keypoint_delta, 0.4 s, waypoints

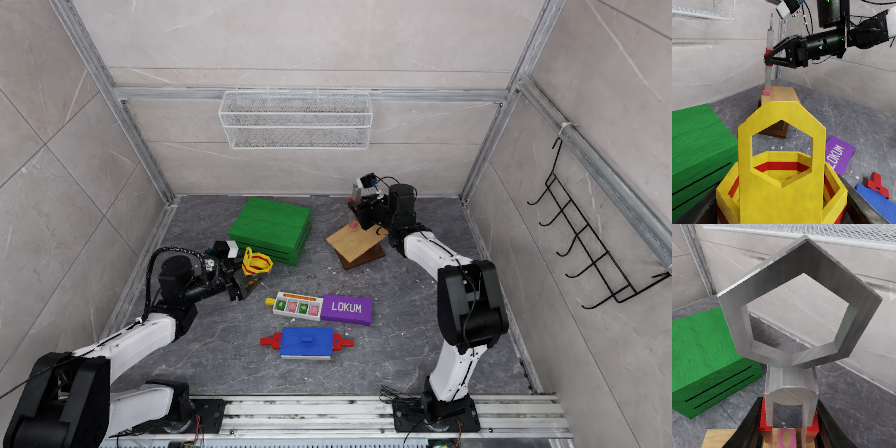R 67 658 645, -60 31 74, 77 -1 64, 31. L -193 678 435, 85 12 51, 52 -11 -84, 67. Camera 877, 1 76 65, 100 -1 0

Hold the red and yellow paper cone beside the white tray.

R498511502502494504494493499 L500500500496499505504497494
